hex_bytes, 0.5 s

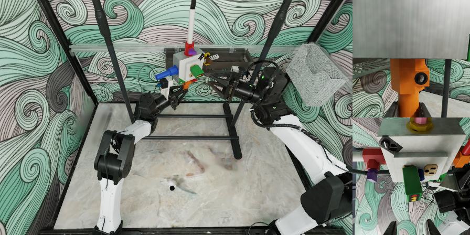R 133 400 498, -87 -1 48, -2 100 0, 29. L 39 531 593, 84 -26 48, 49 -1 -87, 21. Camera 844, 1 78 63, 100 -1 0

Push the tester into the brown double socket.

7C98408EC7F37FD803FFF800800800800800800FFF
